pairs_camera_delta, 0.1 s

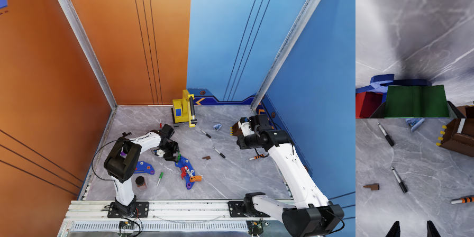R 328 123 756, -6 22 97, 99 -11 9, 30. L -3 232 899, 53 60 60, 14 -75 64, 64. Camera 874, 0 -65 -76

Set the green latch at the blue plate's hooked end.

R: position x=+0 y=+0 z=+0 grip=+1 | L: position x=+2 y=-5 z=-3 rotation rx=+1.1 ry=+0.8 rz=-0.7 grip=-41
